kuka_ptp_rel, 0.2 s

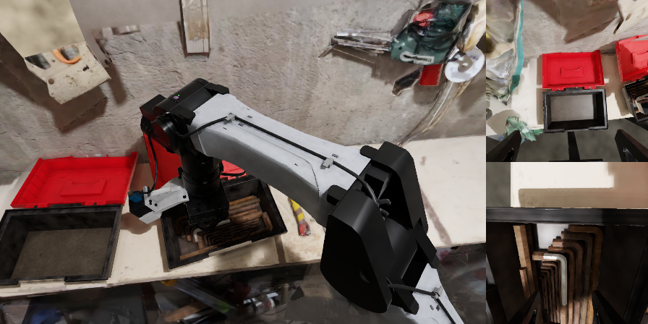R joints 48 141 131 -83 -7 -59, 294 52 58, -13 5 -99, 95 29 -11, 51. L joints 12 77 97 -83 7 11, 277 347 300, 47 -2 -88, -2 -100 2, 95. Camera 60 -13 555, 58 -1 -81, -2 -100 1

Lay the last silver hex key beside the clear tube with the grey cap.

R: PTP_REL {A1 0.56, A2 0.41, A3 0.49, A4 -0.31, A5 0.30, A6 0.06}
R: GRIP(52.4)
